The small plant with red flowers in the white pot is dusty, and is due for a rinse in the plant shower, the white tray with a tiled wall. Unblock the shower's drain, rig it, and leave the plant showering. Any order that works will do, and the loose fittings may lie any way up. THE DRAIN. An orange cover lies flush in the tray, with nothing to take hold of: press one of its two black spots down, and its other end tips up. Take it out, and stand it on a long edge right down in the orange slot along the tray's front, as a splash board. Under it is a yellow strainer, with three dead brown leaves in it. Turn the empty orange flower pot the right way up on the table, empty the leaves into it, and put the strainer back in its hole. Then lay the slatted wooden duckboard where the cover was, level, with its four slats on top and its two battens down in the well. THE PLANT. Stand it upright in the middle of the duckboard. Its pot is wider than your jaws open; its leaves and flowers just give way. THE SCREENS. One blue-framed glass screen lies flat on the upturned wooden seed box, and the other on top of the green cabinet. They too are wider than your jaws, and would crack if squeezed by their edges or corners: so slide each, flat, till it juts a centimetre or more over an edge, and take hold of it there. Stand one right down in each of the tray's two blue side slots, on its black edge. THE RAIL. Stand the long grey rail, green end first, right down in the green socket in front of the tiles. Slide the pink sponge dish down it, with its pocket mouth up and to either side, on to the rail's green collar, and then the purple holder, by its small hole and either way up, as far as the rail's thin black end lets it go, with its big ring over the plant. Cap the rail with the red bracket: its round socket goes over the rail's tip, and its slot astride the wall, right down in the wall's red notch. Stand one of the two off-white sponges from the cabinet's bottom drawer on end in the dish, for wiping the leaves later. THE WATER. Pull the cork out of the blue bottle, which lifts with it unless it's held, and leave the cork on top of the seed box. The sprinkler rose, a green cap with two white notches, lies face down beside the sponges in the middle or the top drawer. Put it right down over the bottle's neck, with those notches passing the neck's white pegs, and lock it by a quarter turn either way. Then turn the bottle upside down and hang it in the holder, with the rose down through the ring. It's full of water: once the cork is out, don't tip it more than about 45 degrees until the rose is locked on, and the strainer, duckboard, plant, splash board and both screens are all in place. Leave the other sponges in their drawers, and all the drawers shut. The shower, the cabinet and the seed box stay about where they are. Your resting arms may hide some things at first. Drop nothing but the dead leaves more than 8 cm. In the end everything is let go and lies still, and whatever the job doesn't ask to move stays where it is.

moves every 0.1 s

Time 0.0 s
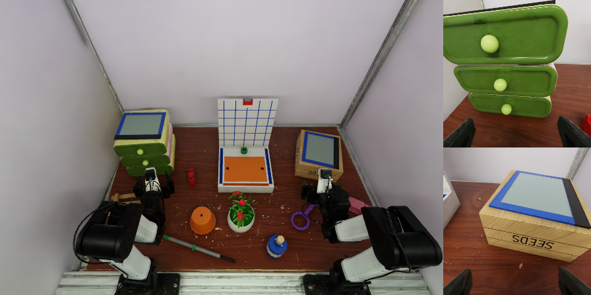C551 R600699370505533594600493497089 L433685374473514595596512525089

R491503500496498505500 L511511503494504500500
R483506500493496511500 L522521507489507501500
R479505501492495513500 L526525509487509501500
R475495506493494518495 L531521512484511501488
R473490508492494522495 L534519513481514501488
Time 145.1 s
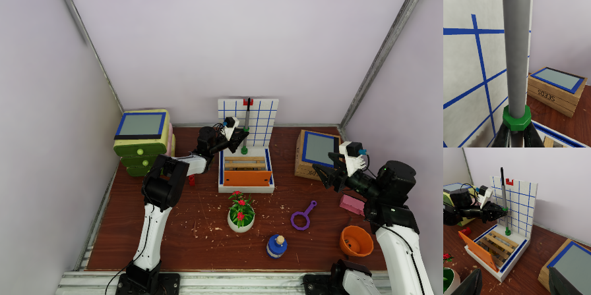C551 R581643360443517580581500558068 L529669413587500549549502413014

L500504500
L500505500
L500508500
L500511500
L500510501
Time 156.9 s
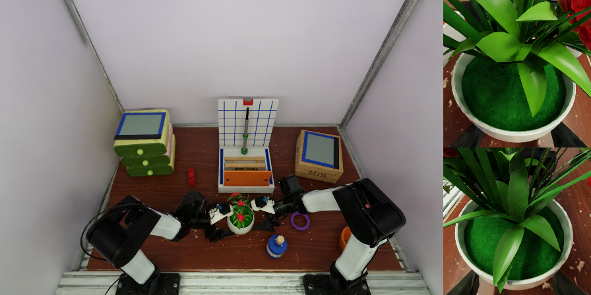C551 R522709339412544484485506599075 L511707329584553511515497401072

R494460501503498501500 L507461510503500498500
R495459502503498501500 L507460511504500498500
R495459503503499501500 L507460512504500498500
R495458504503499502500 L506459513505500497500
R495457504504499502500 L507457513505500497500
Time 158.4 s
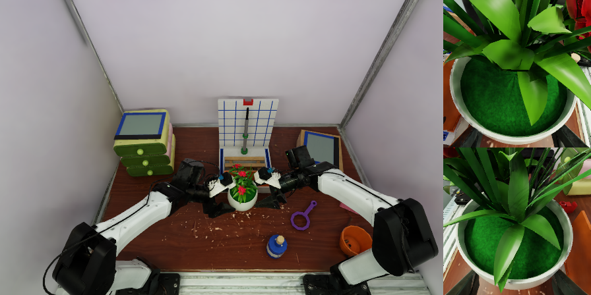C551 R523676348412546490491504599075 L511675339583555510513498401072

R499464517503500503500 L513461526506508493500
R498469519503500503500 L512465528506508493500
R497473521503500503500 L512469529505508494500
R497477522503500503500 L512473530505508494500
R498478522503499503500 L512474530505508494500
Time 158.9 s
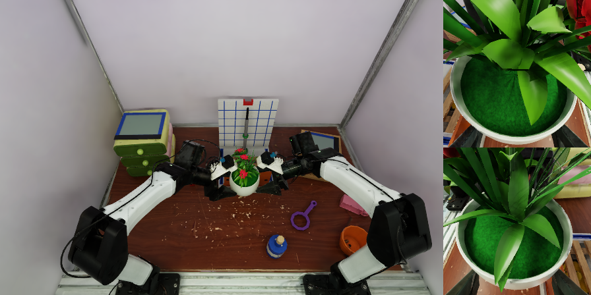C551 R525669358411546495495503600075 L513667349584554507509498400072

R498480523503499503500 L513477531506507493500
R498482524503499503500 L513479531505508493500
R498485523503499503500 L513481531505508493500
R498486524503499503500 L512483532505508493500
R497487523503499503500 L512484531505508493500
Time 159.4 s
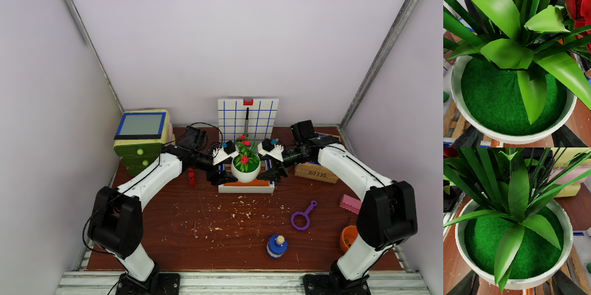C551 R527667370411546498499502600075 L515665361584554505506499400072

R497487523502499503500 L512485531504508493500
R497488523502499503500 L512485530504508493500
R497488523502498503500 L512486530504507493500
R497489522502498503500 L512487529503507493500
R497489521502498503500 L512487529503507493500
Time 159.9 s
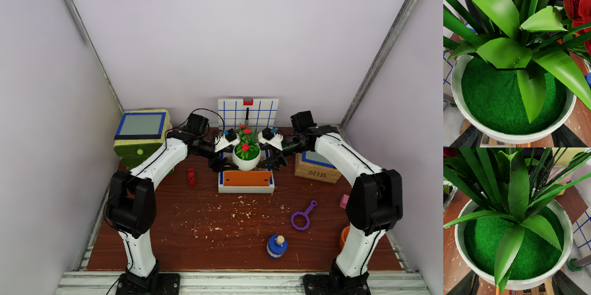C551 R529666381411546501503502600075 L517665373584554503504500400072

R498490521501498503500 L512487529503507493500
R497490521501497503500 L512488529503506493500
R496492521502496504500 L511491529504506493500
R496495521502496504500 L512494529504506493500
R496502517502496504500 L512501525504506493500
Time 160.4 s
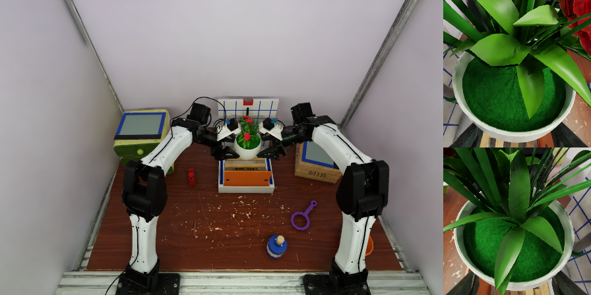C551 R531667393411546504504500600075 L519665385584554503503501400072

R495508513502496503500 L511507521504505493500
R494513507502496503500 L510513514504505492500
R493514505504496504500 L510514513506505492500
R493515503505496504500 L510517511507505492500
R492520500504496504500 L510523508505505492500
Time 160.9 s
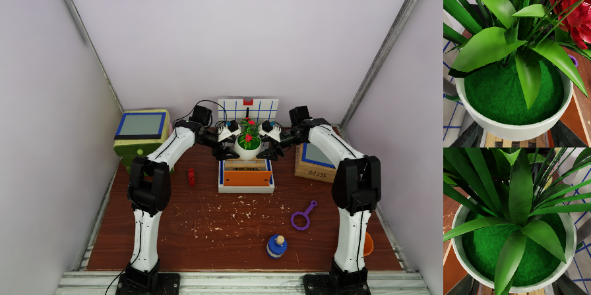C551 R532675397411546503504501600075 L519672389584554503502501400072

R492523499504496504500 L509527506504505493500
R492524499504496504500 L509528506504505493500
R492521499504496504500 L509525507505505493500
R492516499504496504500 L509521507506505493500
R492511499504496504500 L509517507506505493500
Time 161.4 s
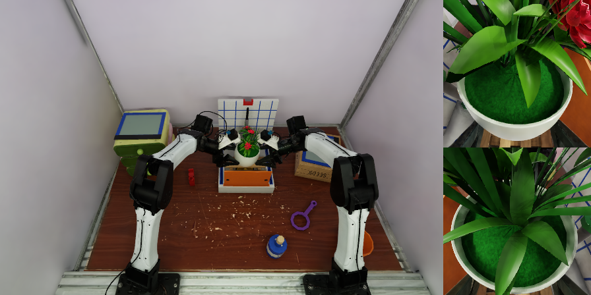C551 R532687397411546503504501600075 L520683389584554502502500400072

R492508498504496504500 L508514505505505493500
R492506497503496504500 L508511504505505493500
R491505496502496504500 L507510503504505493500
R491504495502496504500 L507510503503505494500
R492504495501496503500 L507510502503505494500
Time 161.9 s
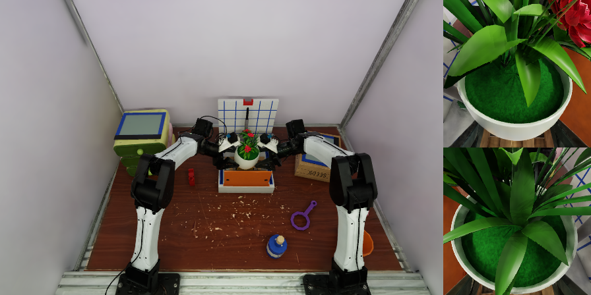C551 R532691397411546504505500600075 L520687389585553502502501400072

R492504494500496503500 L507510502502504494500
R492503494500496503500 L507509502502504494500
R491501494501496503500 L506507502502504494500
R491499494501496504500 L506505502502504494500
R492498495501496504500 L506504502502504494500
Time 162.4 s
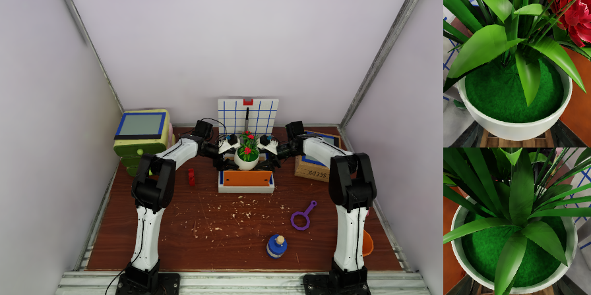C551 R532693397411546504505501600075 L520689389585553502502501400072

R491497495501496503500 L507503502502504494500
R491496495501496503500 L506503502502504494500
R491496495501496503500 L506503502502504494500
R492496495501496503500 L506502502502504495500
R492495495501496503500 L506500501503503497500
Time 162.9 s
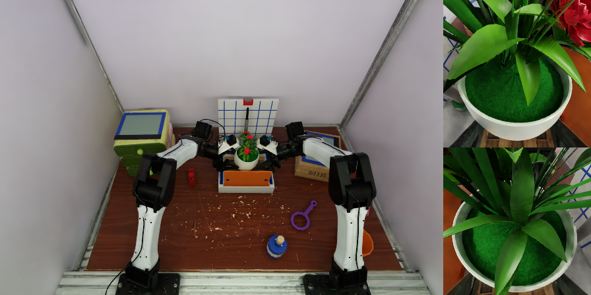C551 R532694397411546504505501600075 L520690389586550500500500400072

R492494495501496503500 L506498501503502498500
R492493495501496503500 L506498501503502498500
R490496494501496504500 L506500501504502498500
R489498494502496504500 L506503500504502497500
R489501492501496504500 L505505499504502498500
R489503491501496503500 L505506498503502498500
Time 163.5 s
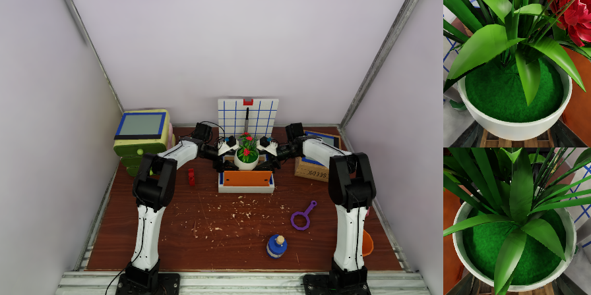C551 R532695397411546504505500600075 L520692389587550501500501400072

R488502492501496503500 L505506499502502498500
R488502492500496503500 L505506499502502498500
R489502492500496503500 L505506500502502498500
R489503493500496503500 L505506500502502498500
R489503492500496503500 L505506500502502498500
